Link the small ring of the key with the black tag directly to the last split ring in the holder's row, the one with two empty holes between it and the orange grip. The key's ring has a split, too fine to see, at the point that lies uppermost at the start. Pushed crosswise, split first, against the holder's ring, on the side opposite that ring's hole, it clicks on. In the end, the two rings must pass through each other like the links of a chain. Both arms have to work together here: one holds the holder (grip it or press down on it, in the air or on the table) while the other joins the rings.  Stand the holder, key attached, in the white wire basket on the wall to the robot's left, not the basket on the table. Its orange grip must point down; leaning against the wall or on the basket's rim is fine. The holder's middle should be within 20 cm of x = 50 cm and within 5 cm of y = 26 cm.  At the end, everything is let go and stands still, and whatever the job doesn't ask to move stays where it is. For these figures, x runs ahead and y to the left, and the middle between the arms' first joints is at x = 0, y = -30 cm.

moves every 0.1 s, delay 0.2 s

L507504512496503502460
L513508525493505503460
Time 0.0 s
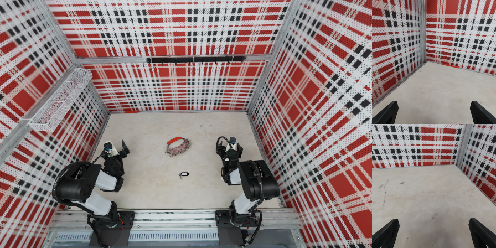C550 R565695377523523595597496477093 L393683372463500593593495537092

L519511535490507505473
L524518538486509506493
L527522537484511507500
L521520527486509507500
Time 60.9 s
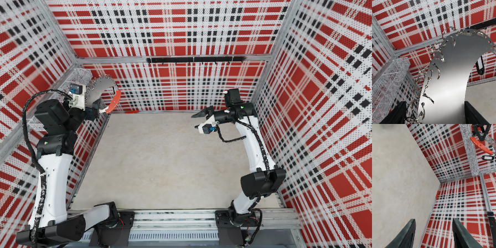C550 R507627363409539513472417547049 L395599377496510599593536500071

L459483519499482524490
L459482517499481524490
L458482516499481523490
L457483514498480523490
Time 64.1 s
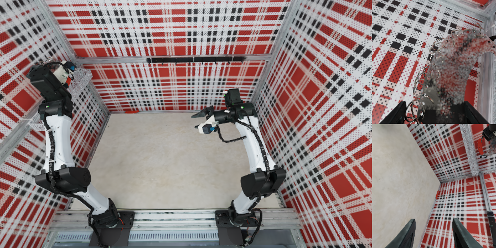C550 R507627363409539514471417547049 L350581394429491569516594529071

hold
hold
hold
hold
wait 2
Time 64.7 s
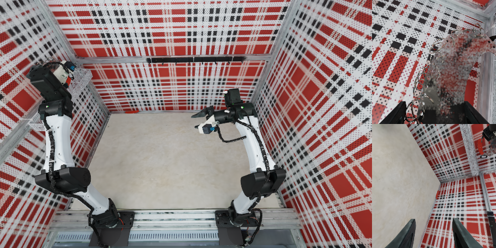C550 R507627363409539514471417547049 L350581394429491569517594530071

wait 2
L493504500498501499490
L486507500497502499490
L479515501494503497490
L478521504491505496490
L485527509489507493490
L494527511488508492490
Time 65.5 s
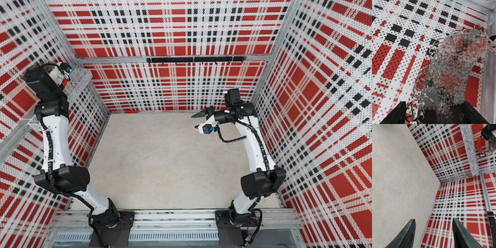C550 R507627363409539514471417547049 L343584393427494568518594527071

L502521509490507493490
L504518507491506493490
L503515504493505494490
L501513503493504494490
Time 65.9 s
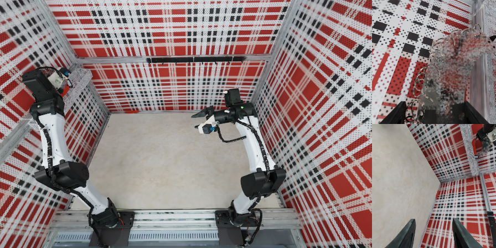C550 R507627363409539514471417547049 L340592396430506572526595517071

L501511501495503495490
L501509501495503496490
L501509501496503495490
L500508501496503495490
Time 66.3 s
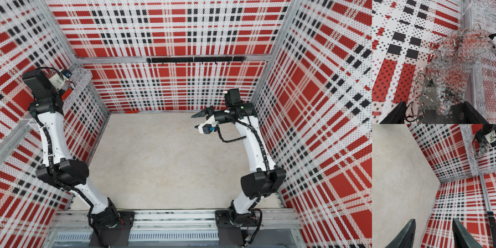C550 R507627363409539514471417547049 L339596398432513572530595511071

L501506500496502496490
L501507500496502496490
L502507500496502496490
L502505499497502497490
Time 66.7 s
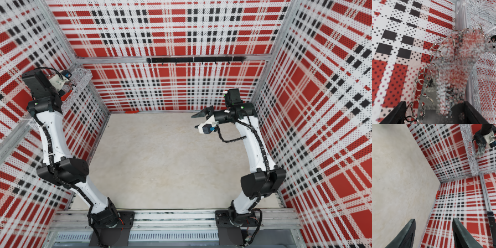C550 R507627363409539514471417547049 L338597398433517573533594509071

L502503498497502497490
L502502498498502498490
L502502498
L503502498
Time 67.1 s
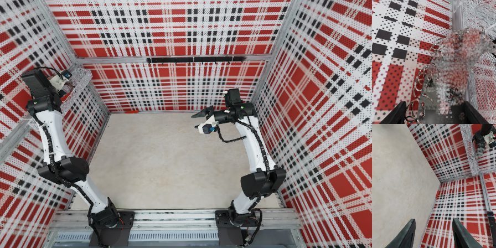C550 R507627363409539514471417547049 L338598399434520573536593507071

L503502498
L503502498
L502501498
L502501498
